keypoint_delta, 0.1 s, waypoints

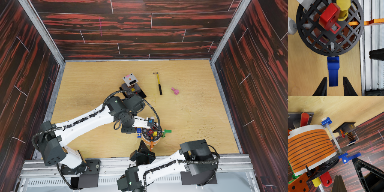R 2 783 190, -3 43 90, -88 -44 18, 0. L -35 771 257, 27 96 -6, -9 -4 -100, 28. Camera 936, 1 86 50, 100 -1 0

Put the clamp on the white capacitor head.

R500501500500499500500499500 L497489500511497506511496497
